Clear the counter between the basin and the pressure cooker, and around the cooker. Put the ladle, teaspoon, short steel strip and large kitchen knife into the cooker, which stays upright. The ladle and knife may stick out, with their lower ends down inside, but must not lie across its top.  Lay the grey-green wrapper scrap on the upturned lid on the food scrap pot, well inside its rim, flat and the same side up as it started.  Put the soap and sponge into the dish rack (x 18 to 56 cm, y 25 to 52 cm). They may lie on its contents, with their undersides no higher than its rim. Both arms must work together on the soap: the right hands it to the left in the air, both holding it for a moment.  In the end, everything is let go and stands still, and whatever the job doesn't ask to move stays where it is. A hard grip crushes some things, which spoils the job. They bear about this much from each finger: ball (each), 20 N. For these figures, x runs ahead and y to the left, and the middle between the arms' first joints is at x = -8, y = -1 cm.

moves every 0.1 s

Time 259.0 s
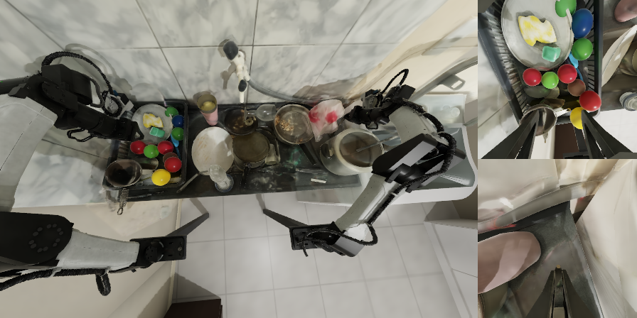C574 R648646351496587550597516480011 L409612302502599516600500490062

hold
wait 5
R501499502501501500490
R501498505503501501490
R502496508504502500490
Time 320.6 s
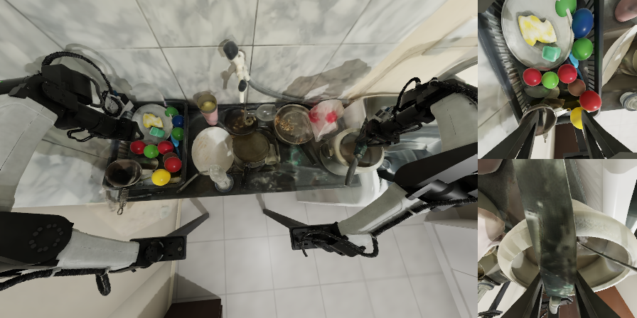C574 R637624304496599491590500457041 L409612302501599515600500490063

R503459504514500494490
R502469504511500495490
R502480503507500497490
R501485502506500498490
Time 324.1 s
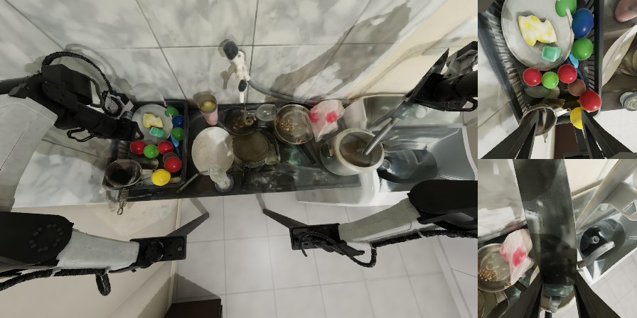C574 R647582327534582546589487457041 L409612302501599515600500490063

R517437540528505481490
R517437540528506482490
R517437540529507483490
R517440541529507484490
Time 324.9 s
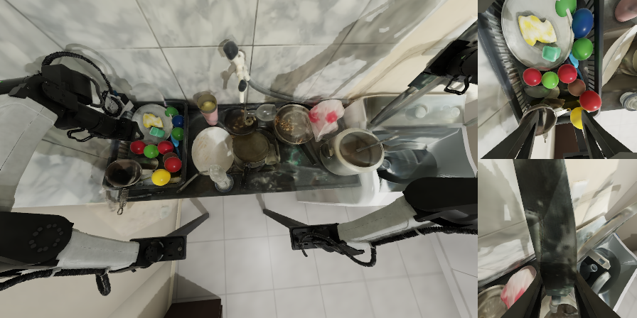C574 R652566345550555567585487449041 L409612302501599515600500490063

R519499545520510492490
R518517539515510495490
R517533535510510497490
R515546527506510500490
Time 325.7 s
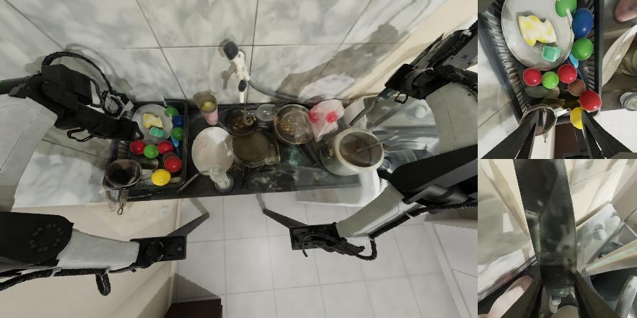C574 R657593355553558561580489441041 L409612302501599515600500490063

R508536510505510502490
R507534509505510502490
R506535507505510502490
R505534505504510502490
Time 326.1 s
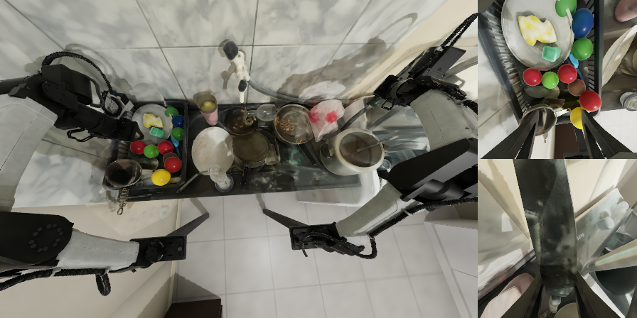C574 R657605353553563557577492437041 L409612302501599515600500490063

R503533504504510502490
R501529504503509502490
R499527503503508502490
R497524503503507502490
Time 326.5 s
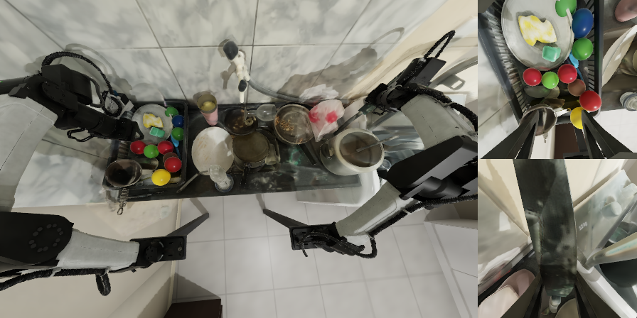C574 R656614351551568552575495434041 L409612302501599515600500490063

R494523502502507501490
R493519503502506501490
R492516503502505500490
R493513502502505500490
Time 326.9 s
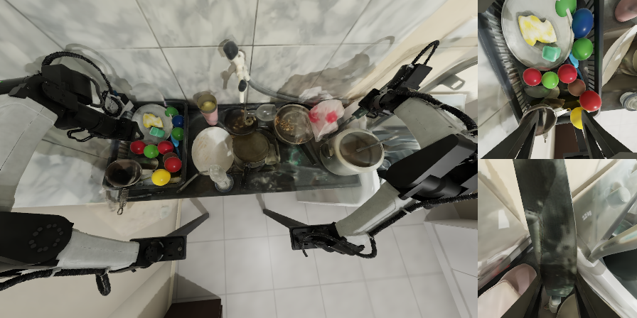C574 R653620349549572549574496433041 L409612302501599515600500490063

R493511500502505500490
R493505501502505499490
R493501501503504499490
R493497501503504499490
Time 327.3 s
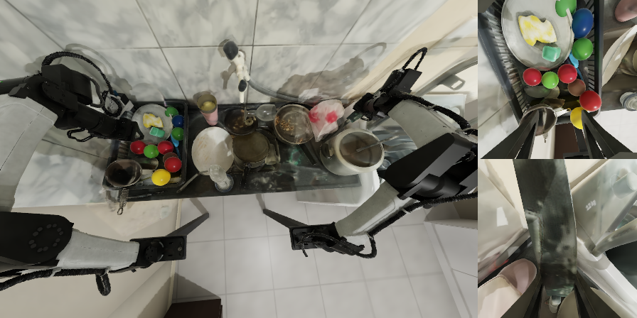C574 R650625348547575547574496432041 L409612302501599515600500490063

R493495500503504499490
R494490501504503498490
R494487501504503497490
R496485502505503497490
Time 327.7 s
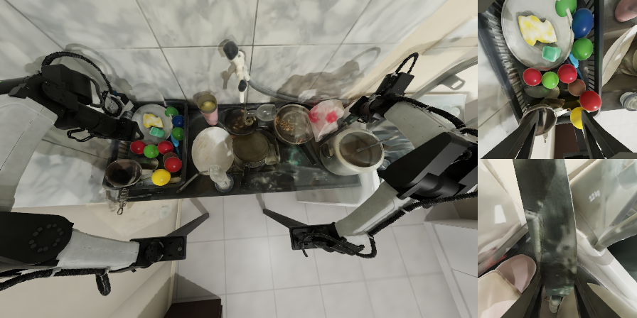C574 R649628346546577545574496432041 L409612302501599515600500490063

R498480505506503496490
R500478505506503496490
R500478505506503496490
R500478505506503496490
R501479505506503496490
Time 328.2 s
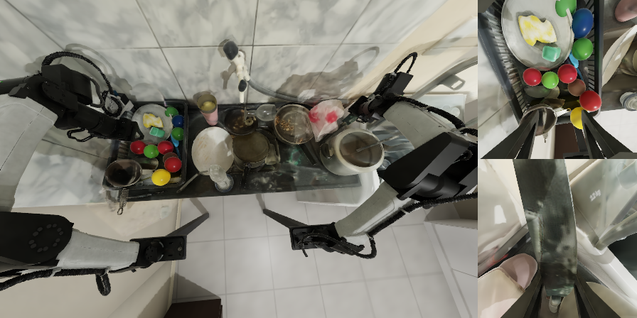C574 R647627346546576545573496432041 L409612302501599515600500490063

R502482505505503496490
R504488504504502497490
R505495502503501498490
R503499502
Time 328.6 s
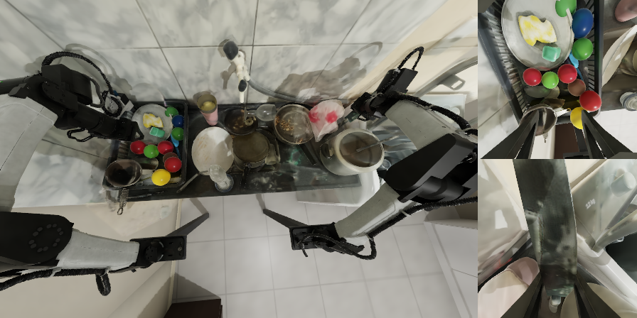C574 R648623347549573547572497431041 L409612302501599515600500490063

R502500501
R502499501
hold
hold
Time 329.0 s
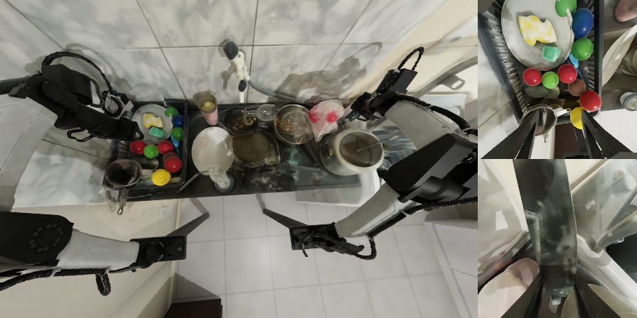C574 R648623348549573548572497431041 L409612302501599515600500490063

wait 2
R501504499499500500490
R501507499498500501490
R502510498
R502513498497500501490
R501514498497500501490
R501516498496500501490
R502519498496500501490
R502520497496500501490
R502522497495500501490
R502521497495500501490
R502521497495500501490
R502522497495500502490
R502521497495500501490
R502521497495500501490
R502521497496500501490
R502520497496501502490
R502516498497501501490
R501509499
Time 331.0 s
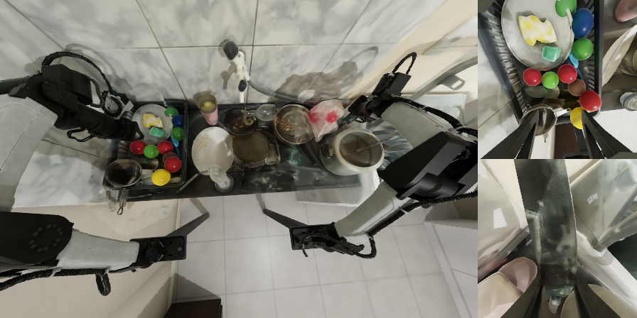C574 R648627347549574545572496430041 L409612302501599515600500490063

R500502500
R500502499
R500502499
R500502500
R500502500
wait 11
R500497503501499499490
R501493507502498497490
R501492509503498496490
R502490510504498495490
R505487511506498495490
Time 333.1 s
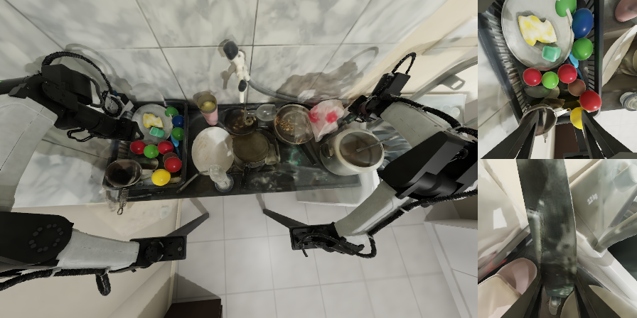C574 R649628347549574545571495430041 L409612302501599515600500490063

R508484513507499494490
R508482515509499494490
R508480516511499494490
R509479517512500494490
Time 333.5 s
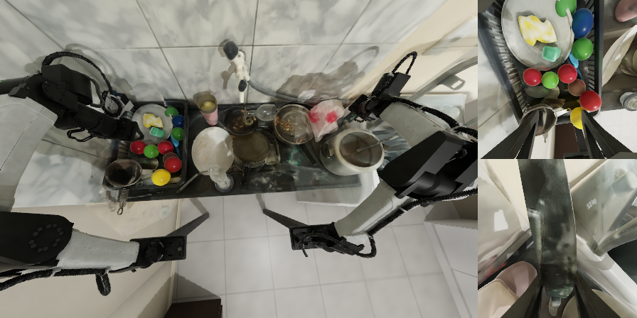C574 R650627349551571548571495430041 L409612302501599515600500490063

R509479516512500494490
R509481513511500495490
R509481511510500495490
R509483509509500495490
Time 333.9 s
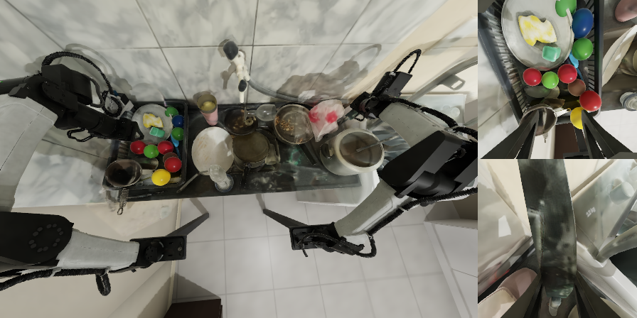C574 R651624352554567551571497429041 L409612302501599515600500490063

R510485507508500495490
R509487505507500496490
R508489504506500496490
R506492503505500497490
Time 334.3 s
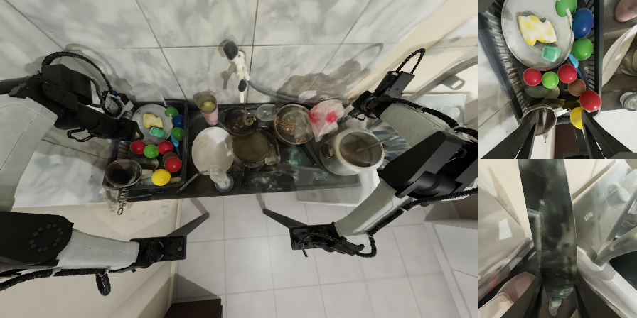C574 R653623352555565552570498429041 L409612302501599515600500490063

R505493502505499497490
R504493503505499497490
R504492503504499497490
R504490504505499497490
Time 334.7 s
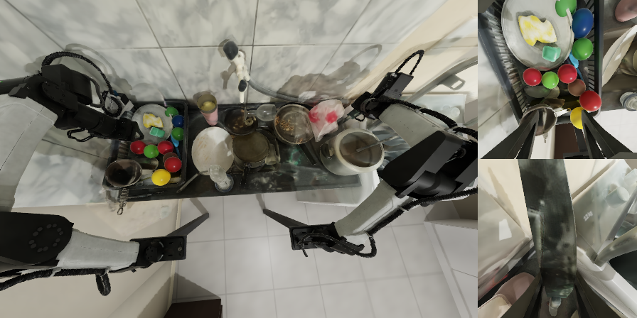C574 R653624352556565552570497429041 L409612302501599515600500490063

R504490504505499497490
R503490504505499498490
R503490503504499498490
R502491502503500499490
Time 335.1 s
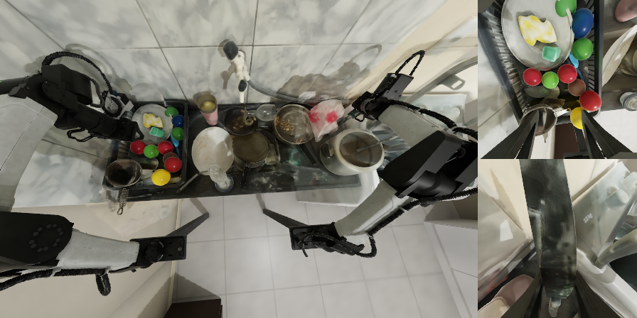C574 R654624353556563554570498429041 L409612302501599515600500490063

R501492501
R500492501
R499493501
R499493501
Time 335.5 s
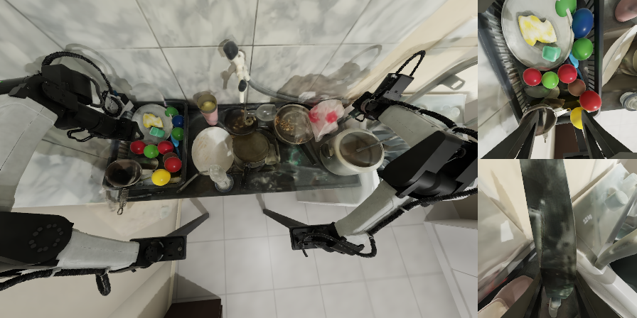C574 R654623353557562554570498429041 L409612302501599515600500490063

R499493501
R499493501
R499493501
R499493501
R499493501
R499494501
R499494501
R499494501
R500494501
R500494501
R500494501
R500494500
R500495500
R499496501
hold
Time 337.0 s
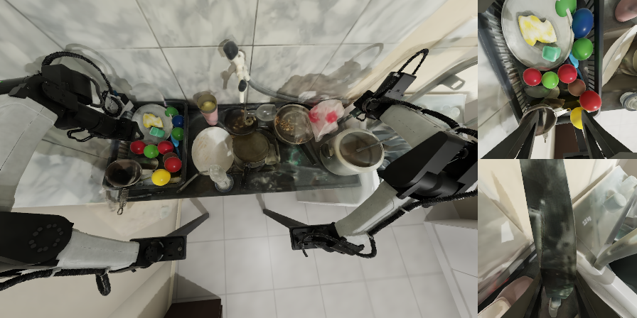C574 R654622353557562555570499429041 L409612302501599515600500490063

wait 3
R499504499
R499507497500501501490
R499507497
R499507497
R500505499
R501504500502501501490
R502502500503502501490
R503502500504502501490
R506500501505503500490
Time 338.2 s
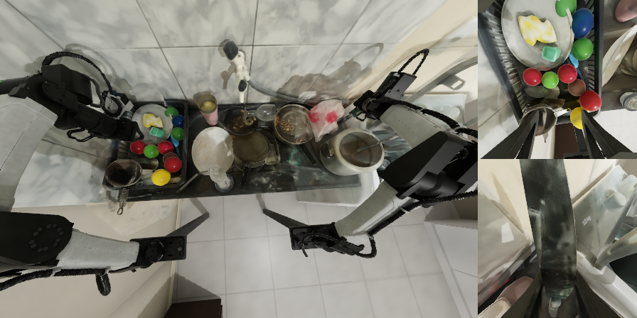C574 R654622353557561555569500428041 L409612302501599515600500490063

R508499501506504499490
R511498500507504498490
R513498499507505497490
R516497497507506497490
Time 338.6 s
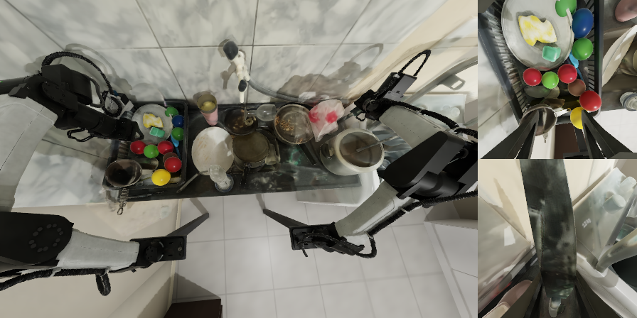C574 R656621354558559557568502427041 L409612302501599515600500490063

R517496497508507497490
R517495497508507496490
R517495497509507496490
R516496496508507497490
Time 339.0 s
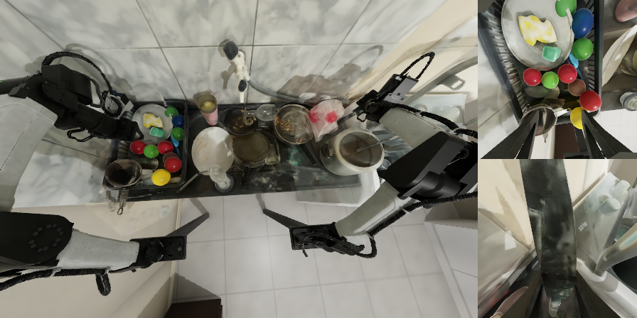C574 R659620353561555557566505425041 L409612302501599515600500490063

R515496496509507497490
R515496496508506497490
R513497496508506497490
R512496496507506497490
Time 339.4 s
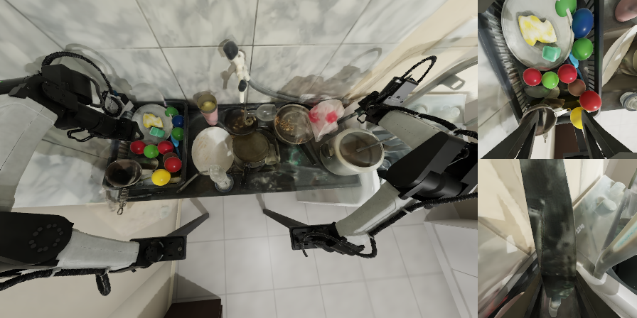C574 R661620353563552558564508423041 L409612302501599515600500490063

R511496497507505498490
R510498496505505498490
R510500495504504498490
R509501495503504498490
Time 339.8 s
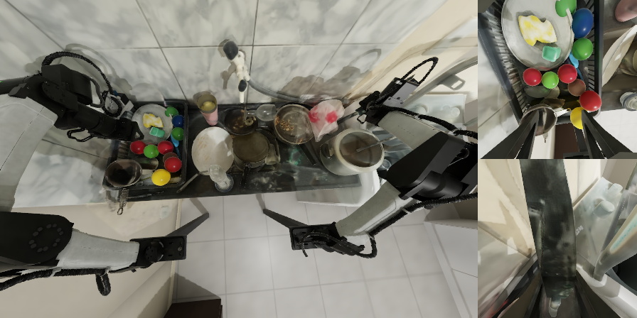C574 R662620353564550558563509423041 L409612302501599515600500490063

R508501495503504499490
R507500496503504499490
R507500496503503499490
R507500497503503498490
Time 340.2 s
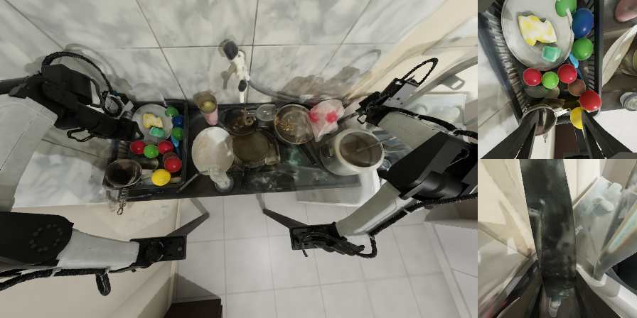C574 R662620352565550558562510422041 L409612302501599515600500490063

R507500496503503498490
R506499497502503498490
R504499498
R502500499
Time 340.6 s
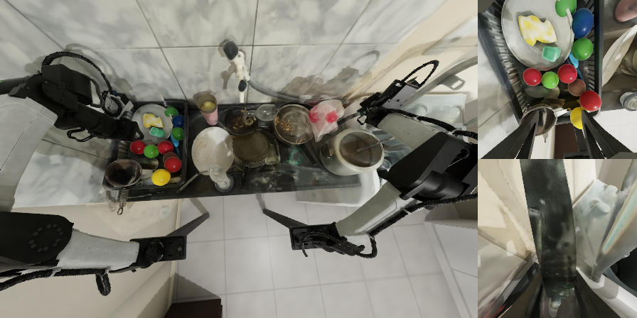C574 R664620352567548557560510421041 L409612302501599515600500490063

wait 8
R498495504501499500490
R497488508502498500490
R494487510500497500490
R492487511498496500490
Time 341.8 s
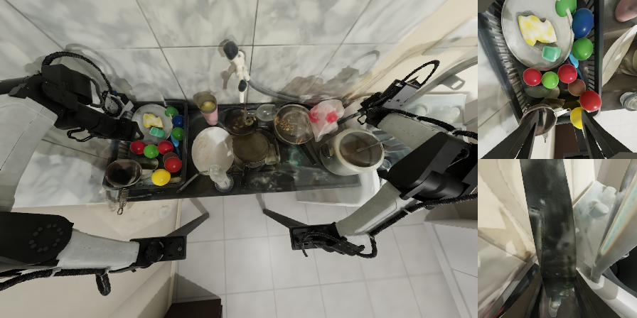C574 R664619352567547557560510421041 L409612302501599515600500490063

R487490510495494502490
R483496509492493503490
R476502508488491504490
R471505508487489505490
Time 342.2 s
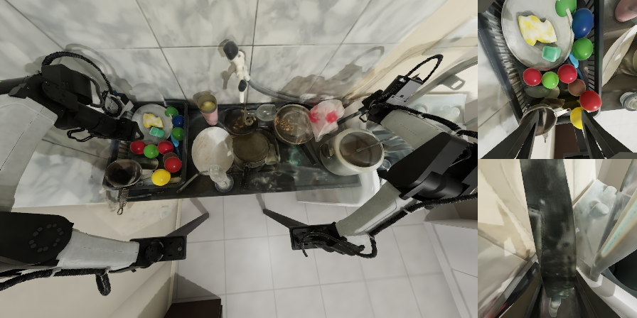C574 R663618352566551556561508421041 L409612302501599515600500490063

R471503509488488504490
R473502509489488504490
R477501507490490503490
R480501505492491503490
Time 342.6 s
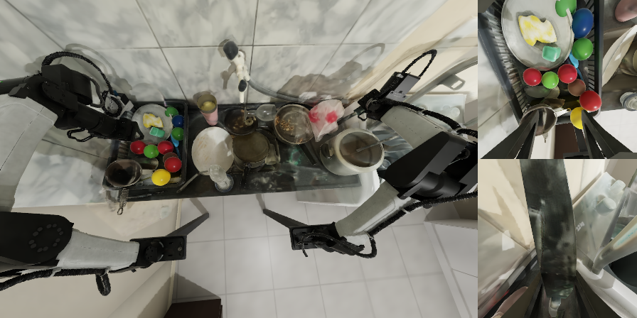C574 R658619353562556555564504424041 L409612302501599515600500490063

R483501505493492503490
R485501505494492502490
R486500505495493502490
R486500506496493502490
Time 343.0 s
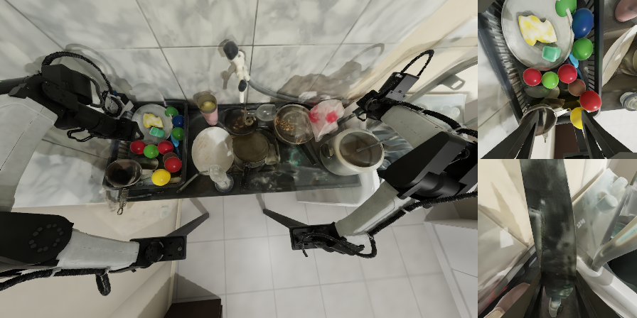C574 R658620352561559554565502424041 L409612302501599515600500490063

R486504504496493502490
R485508502495493503490
R484512500494493503490
R484516498493494503490
R484519496492494503490
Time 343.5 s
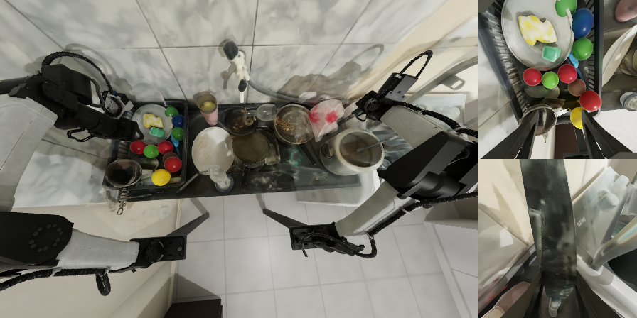C574 R657621352560559553565502424041 L409612302501599515600500490063

R484519496492494503490
R484519496492494503490
R484519497492494503490
R484519497492494503490
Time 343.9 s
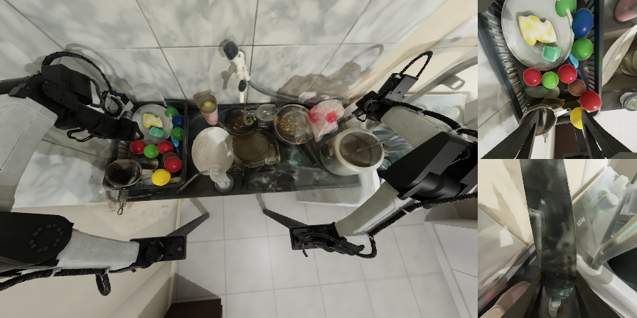C574 R657621351560559553565502424041 L409612302501599515600500490063

R484519497492494503490
R484519497492494503490
R484519497492494503490
R485518498492494503490
R488518497493495503490
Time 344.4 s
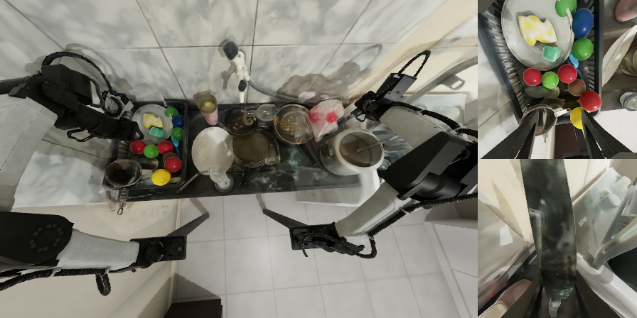C574 R655621352559560554567500426041 L409612302501599515600500490063

R491517496493497504490
R494517494494498504490
R495516494494499503490
R497514495495499503490
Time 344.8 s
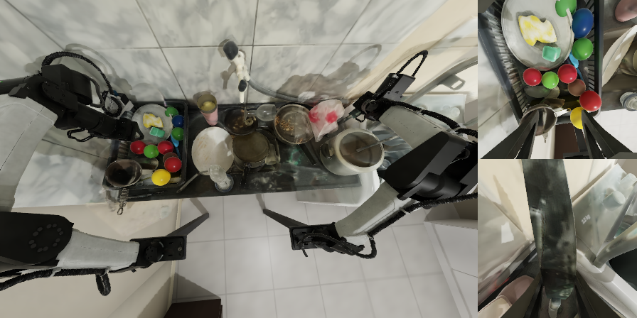C574 R654623352557562554569500428041 L409612302501599515600500490063

R498513495496500502490
R500510497
R503502502
R505496505503501498490
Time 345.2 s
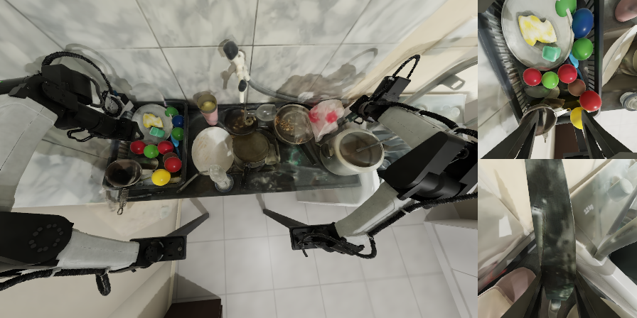C574 R652626349554567551570498429041 L409612302501599515600500490063

R505496505503501498490
R505496505503501498490
R505496505503501498490
R505496505503501498490
R505496505503501498490
R505496505503501498490
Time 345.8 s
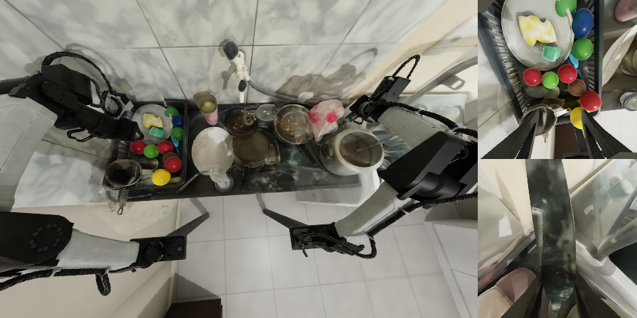C574 R652627350554567551570498429041 L409612302501599515600500490063

R504496504503501498490
R504495503503502499490
R504495502
R503496501
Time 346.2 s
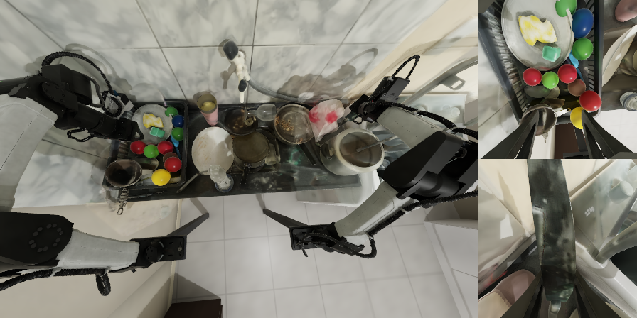C574 R652627351554565553571498429041 L409612302501599515600500490063

R503496501
R502496500
R502496500
R501496500
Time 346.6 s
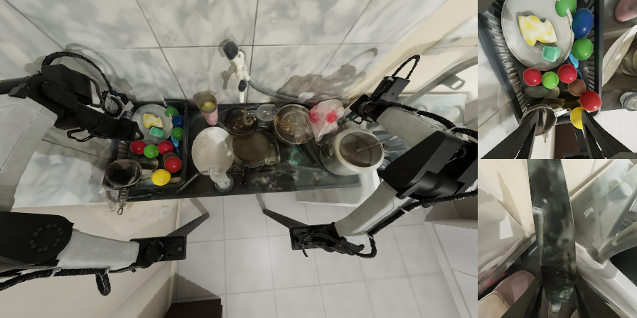C574 R653626351555565552570498429041 L409612302501599515600500490063

R501497500
R501497500
R506490504499498497490
R510483507497497494490
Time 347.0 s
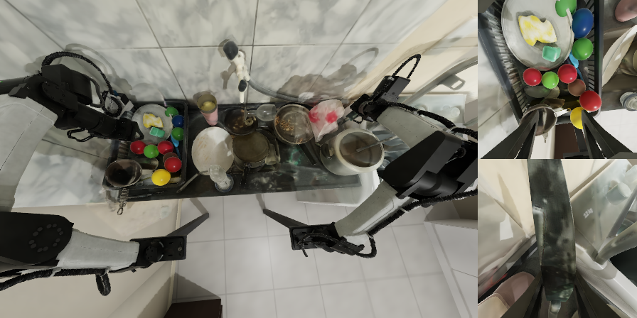C574 R653625352556564553570499428041 L409612302501599515600500490063

R516478512497494488490
R517480513496492483490
R513483510493490481490
R511481511492489480490
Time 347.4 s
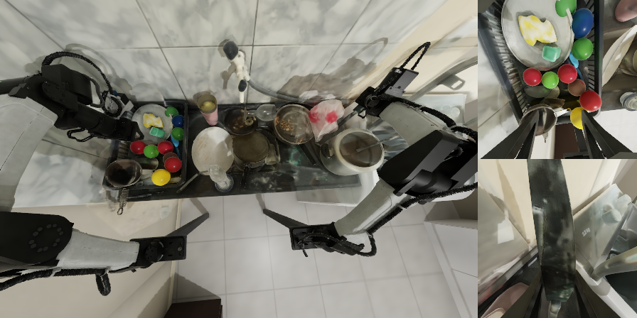C574 R657619357560556556573488433041 L409612302501599515600500490063

R506465509494489482490
R502447509497489484490
R495432505500489487490
R489421500501489490490
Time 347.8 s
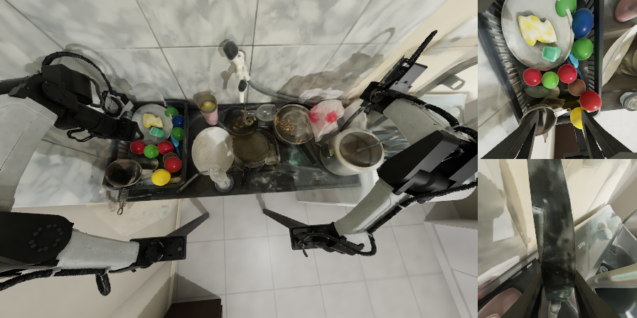C574 R658611360562551559576476440041 L409612302501599515600500490063

R480413489500488493490
R471402481499486495490
R460400470496484497490
R452405461493483499490
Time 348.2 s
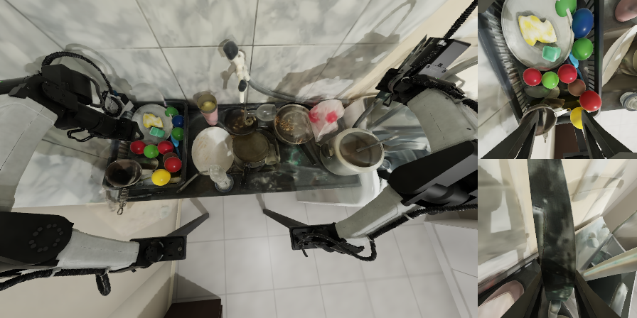C574 R654590355560550562579472446041 L409612302501599515600500490063

R445429451487484500490
R443452445482486501490
R439479443477486501490
R435500443474485501490
